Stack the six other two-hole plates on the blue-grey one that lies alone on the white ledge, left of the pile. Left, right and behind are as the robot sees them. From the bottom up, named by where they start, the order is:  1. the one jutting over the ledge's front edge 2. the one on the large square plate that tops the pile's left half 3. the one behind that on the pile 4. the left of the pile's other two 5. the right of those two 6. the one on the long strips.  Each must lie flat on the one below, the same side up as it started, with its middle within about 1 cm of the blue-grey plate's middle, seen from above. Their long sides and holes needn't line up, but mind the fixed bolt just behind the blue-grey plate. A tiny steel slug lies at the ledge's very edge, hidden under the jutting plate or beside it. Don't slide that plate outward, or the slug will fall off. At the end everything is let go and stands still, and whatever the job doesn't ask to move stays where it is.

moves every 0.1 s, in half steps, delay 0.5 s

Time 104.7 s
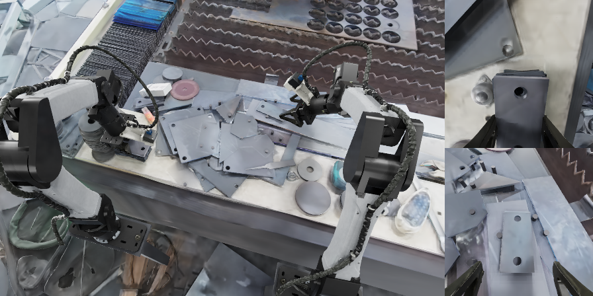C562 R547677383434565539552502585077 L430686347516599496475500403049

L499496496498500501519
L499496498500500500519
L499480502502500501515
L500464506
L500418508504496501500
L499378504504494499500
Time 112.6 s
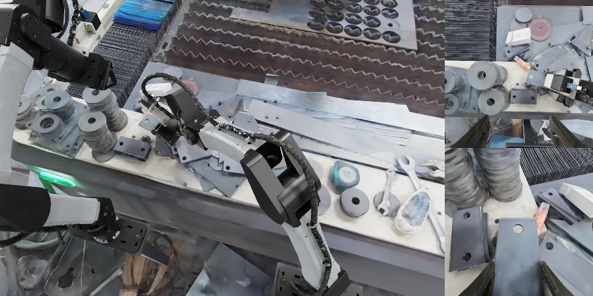C562 R448673363433564538551502586049 L430624357511589544597500477066

R501496498
R501496498
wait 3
R501496498
R500496500
R500496500
R490488492
R480482487
R463480477
R448480471
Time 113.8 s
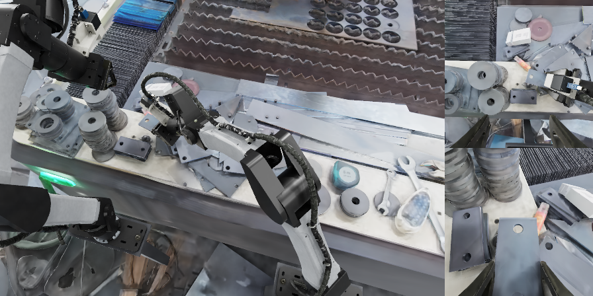C562 R448673363433564538551502586049 L430624357511589544597500477066

R444486470
R446496471
R454510477
R460524482498506501490
R467542486498506499490
R472558487495506497490
R477566492495506497490
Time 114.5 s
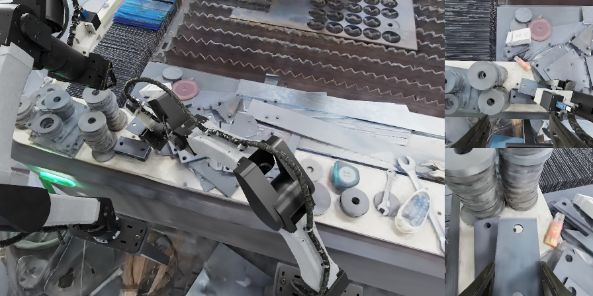C562 R439670357432563537549500587049 L430624357511589544597500477066

R481568497497506497490
R486564502498506499490
R488562503
R493556506
R498554507
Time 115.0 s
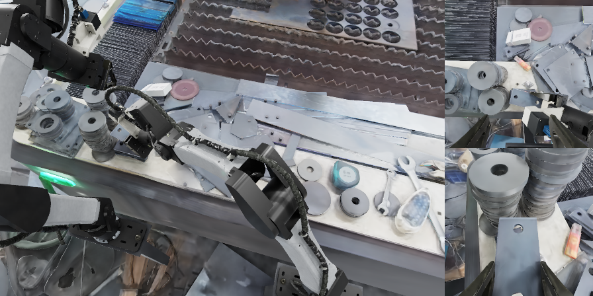C562 R431668350431562538548500588049 L430624357511589544597500477066

R501554504
R503556503496502495490
R503556503496502495490
R503556503496502495490
R504552501495502495490
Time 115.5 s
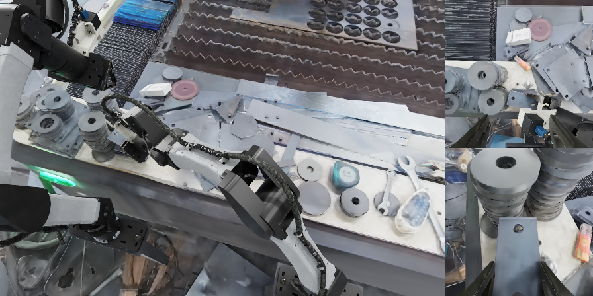C562 R428671349431561539549500587049 L430624357511589544597500477066

R504536501
R504516501
hold
R501494502
R502496501
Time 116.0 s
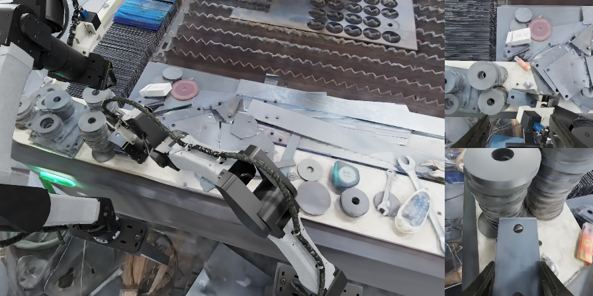C562 R428675350432562539550500587049 L430624357511589544597500477066

hold
hold
R500496500
R500496500
R500496500
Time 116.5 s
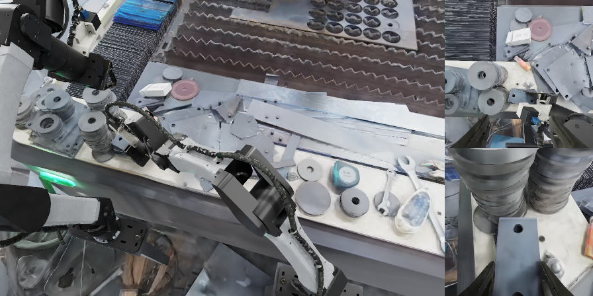C562 R428678350433563538550501587049 L430624357511589544597500477066

R500496500
R500496500
R500496500500500500517
R500496500502500499517
R503484497500500500514
R509478493
R525450485
R541424474
R562416462
R577426454
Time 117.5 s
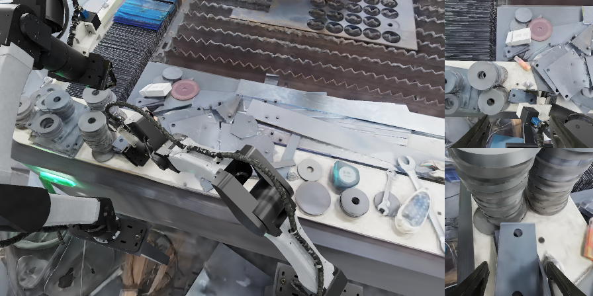C562 R428678350432562539550501586064 L430624357511589544597500477066

R572462459496500493500
R558492469493500489500
R536516480493498489500
R522528483493498489500
R519526486493498489500
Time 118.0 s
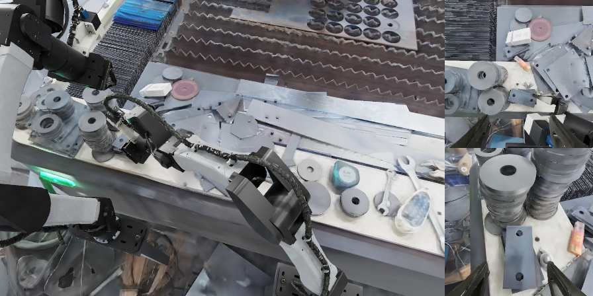C562 R432665347431560540550500586065 L430624357511589544597500477066

R516518489493498491500
R514514490493498491500
R514514490493498491500
R512512492496498493500
R509506493
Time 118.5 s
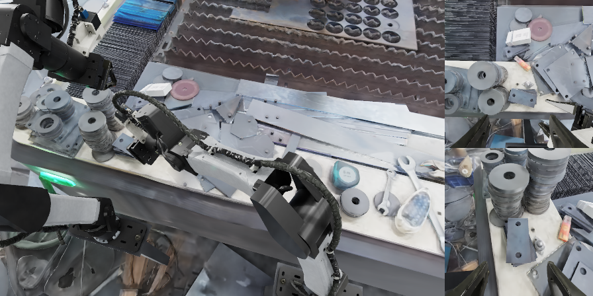C562 R439659343431560541551500586065 L430624357511589544597500477066

R505500496
R501500498
hold
hold
hold
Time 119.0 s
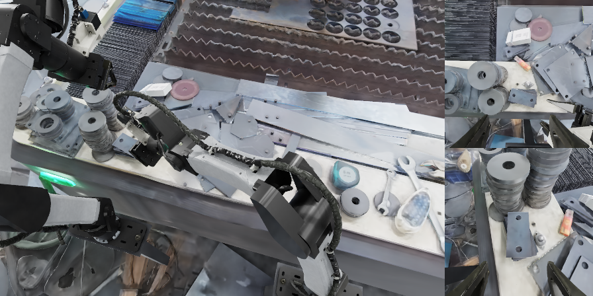C562 R441661342433563539551501586065 L430624357511589544597500477066

hold
hold
hold
hold
hold
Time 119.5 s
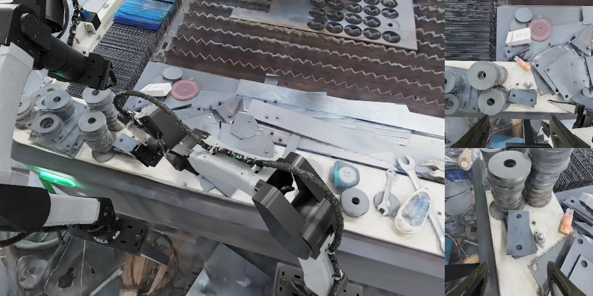C562 R441661342433563539551500586065 L430624357511589544597500477066

hold
hold
hold
hold
hold
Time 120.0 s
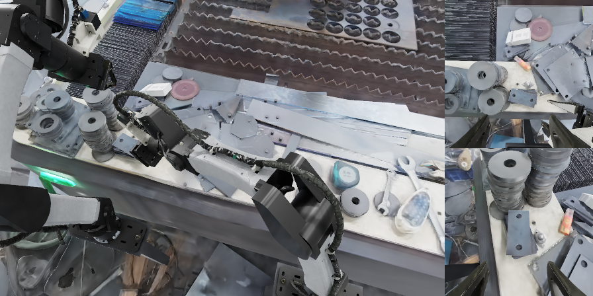C562 R441661342433563539550500586065 L430624357511589544597500477066

done
